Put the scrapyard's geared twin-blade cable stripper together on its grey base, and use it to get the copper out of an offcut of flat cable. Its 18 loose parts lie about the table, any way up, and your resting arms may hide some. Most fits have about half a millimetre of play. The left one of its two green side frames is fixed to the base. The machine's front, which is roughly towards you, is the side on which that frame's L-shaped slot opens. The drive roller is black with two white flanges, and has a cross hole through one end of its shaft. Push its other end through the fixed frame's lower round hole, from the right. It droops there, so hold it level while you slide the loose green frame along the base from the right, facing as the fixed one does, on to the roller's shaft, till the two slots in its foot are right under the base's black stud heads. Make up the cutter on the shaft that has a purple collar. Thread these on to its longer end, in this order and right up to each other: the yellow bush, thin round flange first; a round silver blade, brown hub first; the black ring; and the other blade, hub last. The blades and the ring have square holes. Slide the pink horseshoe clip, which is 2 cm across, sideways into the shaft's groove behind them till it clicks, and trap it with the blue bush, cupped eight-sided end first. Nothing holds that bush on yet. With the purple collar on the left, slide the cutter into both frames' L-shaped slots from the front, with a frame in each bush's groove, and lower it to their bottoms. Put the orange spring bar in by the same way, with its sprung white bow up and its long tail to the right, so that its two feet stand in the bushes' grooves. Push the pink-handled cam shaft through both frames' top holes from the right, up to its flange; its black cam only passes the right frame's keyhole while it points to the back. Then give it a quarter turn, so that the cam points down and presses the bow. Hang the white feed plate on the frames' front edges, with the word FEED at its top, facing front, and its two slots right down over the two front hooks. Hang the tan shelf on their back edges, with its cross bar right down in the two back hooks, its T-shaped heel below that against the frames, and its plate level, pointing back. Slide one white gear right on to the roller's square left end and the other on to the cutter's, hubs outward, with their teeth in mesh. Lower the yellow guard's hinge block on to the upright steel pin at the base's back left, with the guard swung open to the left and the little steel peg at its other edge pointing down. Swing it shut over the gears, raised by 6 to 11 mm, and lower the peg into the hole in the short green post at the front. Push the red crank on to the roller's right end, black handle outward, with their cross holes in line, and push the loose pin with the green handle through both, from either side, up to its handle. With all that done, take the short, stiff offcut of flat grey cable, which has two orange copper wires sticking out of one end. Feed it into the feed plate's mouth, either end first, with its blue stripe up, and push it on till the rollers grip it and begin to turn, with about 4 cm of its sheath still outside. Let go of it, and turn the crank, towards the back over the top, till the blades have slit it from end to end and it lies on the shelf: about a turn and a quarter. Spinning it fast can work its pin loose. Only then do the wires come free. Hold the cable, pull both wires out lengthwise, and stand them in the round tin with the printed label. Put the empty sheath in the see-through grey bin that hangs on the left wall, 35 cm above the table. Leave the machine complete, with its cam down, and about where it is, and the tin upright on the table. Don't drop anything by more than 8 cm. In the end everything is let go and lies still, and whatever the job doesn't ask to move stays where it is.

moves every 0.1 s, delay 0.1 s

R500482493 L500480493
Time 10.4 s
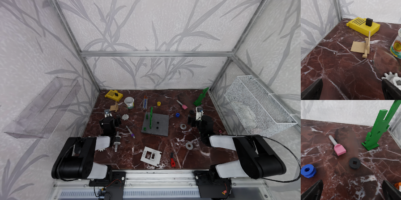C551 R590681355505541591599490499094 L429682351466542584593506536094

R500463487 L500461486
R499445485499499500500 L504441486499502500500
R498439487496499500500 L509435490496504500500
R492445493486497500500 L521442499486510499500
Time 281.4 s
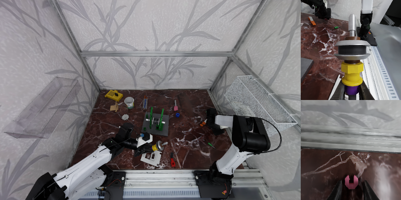C551 R638700331569572501506497400028 L509664288592538489497480402022

R501499500500500500476
R501499500500500500488
R500499500500500500491
R500499501500500500491
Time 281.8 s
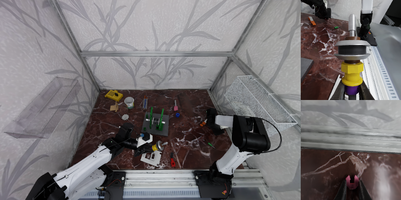C551 R638700330569572501506497400020 L509664288592538489497480402022

R500499501500500500491
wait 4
R500490501
R500480501
R500473501
R500467502
R500474501
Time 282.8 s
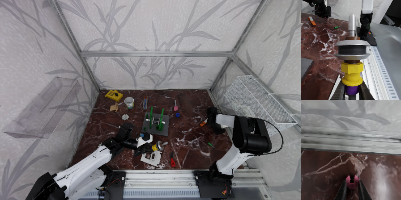C551 R639694331569572502505497400020 L509664288592538489497480402022

R500485499
R499493497
R499495498
R500494499
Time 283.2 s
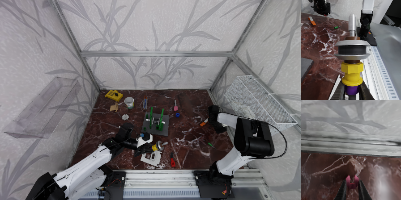C551 R639692331569572501505496400020 L509664288592538489497480402022

R500494500
R500494501
R500494501
R500494501
R500494501
R500494501
R500494501
R500495501
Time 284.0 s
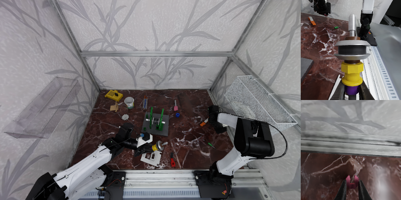C551 R638691330569572501505496400020 L509664288592538489497480402022

R500498501
hold
hold
R487493510504496499490
R474487520507492499490
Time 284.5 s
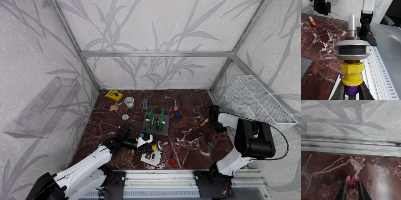C551 R637690331569572503507497400020 L509664288592538489497480402022

R456478529511488499490
R443473535514485499490
R437470533516485501490
R435470528516485502490
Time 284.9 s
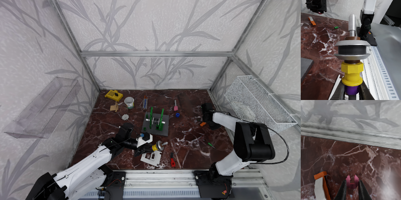C551 R619683342567570525526510404020 L509664288592538489497480402022

R434470521516486503490
R433470517516486504490
R432470511515486505490
R431470507515486506490
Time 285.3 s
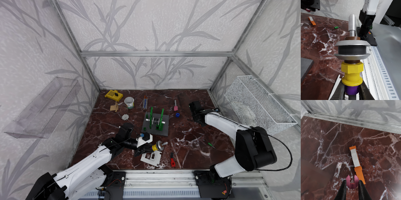C551 R600675346559567544541522412020 L509664288592538489497480402022

R431469501515486508490
R431469497515486509490
R432468491514486510490
R432468487513485511490
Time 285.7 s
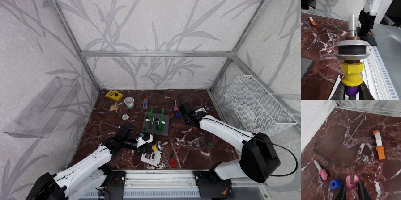C551 R577665345544564564555537425020 L509664288592538489497480402022

R433468481512485512490
R435468477511485513490
R437467471510485515490
R440467467510485515490
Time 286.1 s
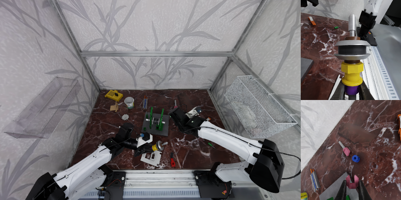C551 R555655338522559577563552442020 L509664288592538489497480402022

R443467462508484516490
R445467458507484517490
R449467454506484517490
R452467451505484518490
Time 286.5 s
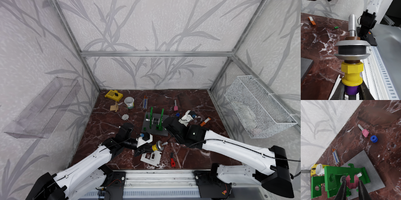C551 R537645324497555584564565460020 L509664288592538489497480402022

R457467447503483518490
R462467444502483519490
R469476438499482516490
R474487433496480513490
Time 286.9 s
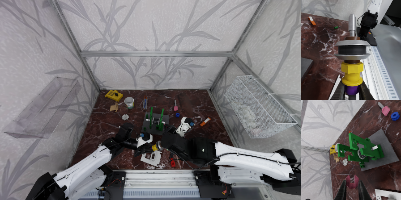C551 R524636305469549582559577476020 L509664288592538489497480402022

R484509434493480505490
R492527437492481498490
R500540446492483492490
R504543453492485490490
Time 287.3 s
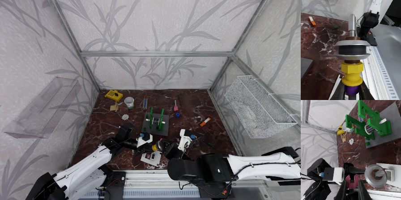C551 R521638285452552571562577486020 L509664288592538489497480402022

R505534474493489492490
R504526491494492495490
R501518505495495497490
R497513512496496499490
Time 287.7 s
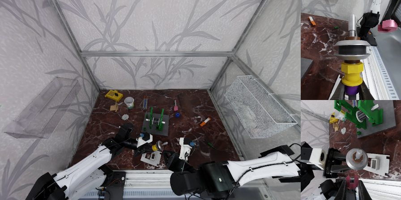C551 R524646281451558565568572488020 L509664288592538489497480402022

R493508507497496500490
R491506499497495501490
R491505494497494501490
R492506494497495501490
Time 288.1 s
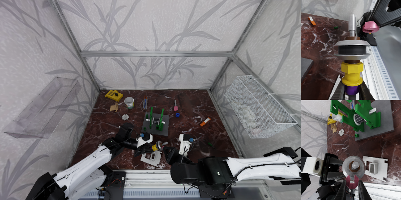C551 R524647284451559564569572488020 L509664288592538489497480402022

R494506495498496500490
R494506495498497500490
R494506495498497500490
R494506495498497501490
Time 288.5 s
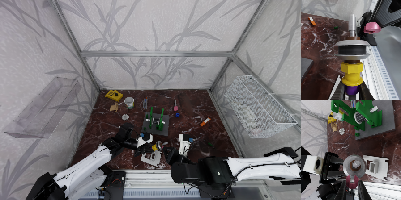C551 R524647284450559564569572488020 L509664288592538489497480402022

R494506495498497501490
R494506495498497501490
R494505495498497500490
R494505495498498501490
R495504496498498500490
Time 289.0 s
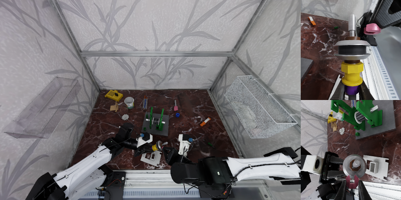C551 R523647284450559563569572488020 L509664288592538489497480402022

R495505496
R496505496
R496505496
R496505496
R496505496
R495505496
R496504497
R497504498
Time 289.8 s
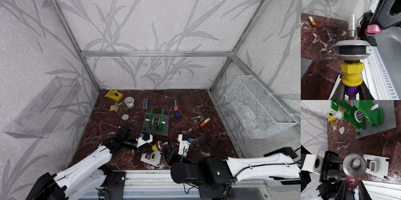C551 R523647283449559562569572488020 L509664288592538489497480402022

R497503498
R498503498
R498503499
R498503499
R498503499
R498503498
R498503498
R498503499
R498503499
R498503499
R498503499
R498503499
R498503499
R498503498
R498503499
R498503499
R498503499
R498503499
R498503499
R498503499
R499504501499499500490
R501504504498499500490
R502504504
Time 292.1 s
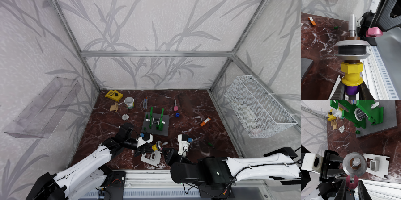C551 R523648283449560561569571488020 L509664288592538489497480402022

R503501506498499501490
R503500505497498502490
R503499505498499501490
R500499502
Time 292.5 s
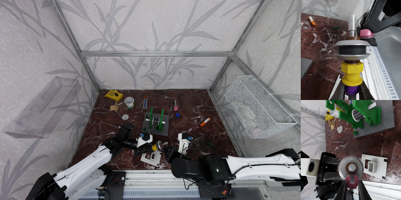C551 R524649285449561560569571486020 L509664288592538489497480402022

R499499500
hold
hold
R499498501
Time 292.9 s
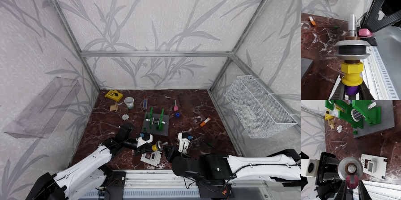C551 R524649285449562559569571486020 L509664288592538489497480402022

R499498501
R499498501
R499498500
R499498501
R499498501
R499498501
R499498500
R499498500
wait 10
R500498495501501503490
R500498490503502504490
R501497489504503505490
R502500493504504504490
R504502503503505502490
